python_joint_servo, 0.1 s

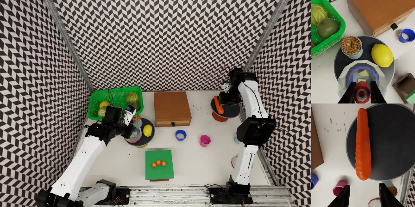R joints -6 123 131 -87 -2 -6, 444 -344 198, 18 1 -98, -1 -100 -1, 44. L joints -17 64 61 -48 9 11, 283 196 217, 53 -32 -78, -50 -86 2, 21. Camera -111 55 892, 63 1 -77, 0 -100 -2
right.servo_j([-0.108, 2.148, 2.284, -1.510, -0.039, -0.098])
right.gripper.move(0.044)
left.servo_j([-0.292, 1.120, 1.059, -0.841, 0.158, 0.186])
left.gripper.move(0.021)

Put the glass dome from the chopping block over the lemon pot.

left.servo_j([-0.290, 1.100, 1.022, -0.801, 0.154, 0.181])
left.gripper.move(0.000)
